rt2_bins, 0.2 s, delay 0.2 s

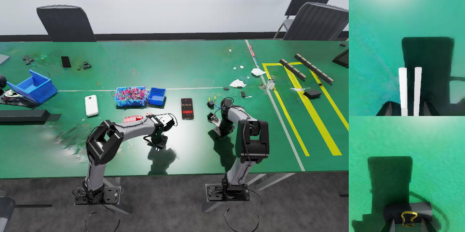R 294 -320 26, -1 0 -100, 60 -80 -1, 32. L 247 31 13, -1 1 -100, -34 -94 0, 38. Camera -164 -46 989, 52 -2 -85, -3 -100 0

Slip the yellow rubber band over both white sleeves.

0 128 128 128 129 128 129 192 128 128 129 127 129 128 175
